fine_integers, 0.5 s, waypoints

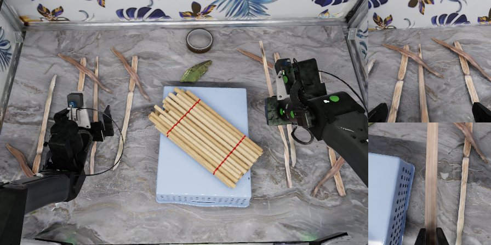R 357 -223 145, 47 5 -88, 10 -99 0, 12. L 389 269 92, 93 -2 -36, -3 -100 -3, 94. Camera 11 12 838, 41 0 -91, -1 -100 -1
35692,-22313,14451,-30227,-1601,-7566,1228,38898,26943,9200,-25849,722,-17649,9364

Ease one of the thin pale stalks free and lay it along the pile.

33818,-11877,17880,-27605,-10214,-5754,0,38902,26943,9209,-25847,721,-17654,9364
